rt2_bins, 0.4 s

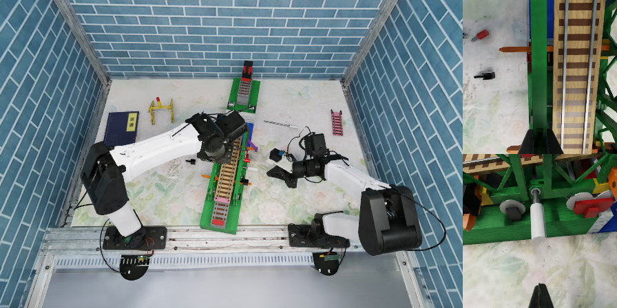R 203 -151 85, 15 77 -63, 97 -25 -8, 0. L 234 36 162, 31 -5 -95, -19 -98 -1, 12. Camera -171 13 890, 49 -3 -87, -1 -100 2

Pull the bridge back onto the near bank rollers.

0 128 136 128 129 128 129 255 128 128 128 128 128 128 255
